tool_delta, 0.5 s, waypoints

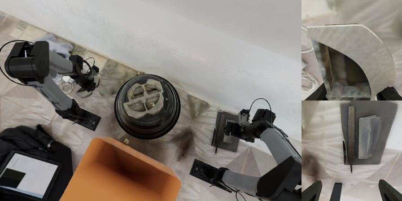R 442 822 10, -1 100 -1, 96 1 -28, 91. L -389 912 299, 0 100 -2, 80 -1 -60, 67. Camera 997, 0 98 22, 100 0 0

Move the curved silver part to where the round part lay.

R500500500500500500501 L614546506501500493459
